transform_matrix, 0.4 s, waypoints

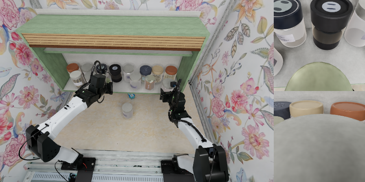R 414 -247 264, 97 12 -19, 13 -99 0, 78. L 421 153 293, 85 -6 -52, -5 -100 3, 58. Camera -116 -58 891, 63 2 -78, 3 -100 0
right matrix: 0.185 0.126 0.975 0.414 0.025 -0.992 0.123 -0.247 0.982 0.001 -0.187 0.264; gripper: 0.078
left matrix: 0.524 -0.052 0.850 0.421 -0.002 -0.998 -0.060 0.153 0.851 0.030 -0.524 0.293; gripper: 0.058

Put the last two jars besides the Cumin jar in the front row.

right matrix: 0.187 0.127 0.974 0.463 0.022 -0.992 0.125 -0.242 0.982 -0.002 -0.189 0.262; gripper: 0.037
left matrix: 0.570 0.087 0.817 0.468 0.046 -0.996 0.074 0.172 0.820 -0.005 -0.572 0.269; gripper: 0.018
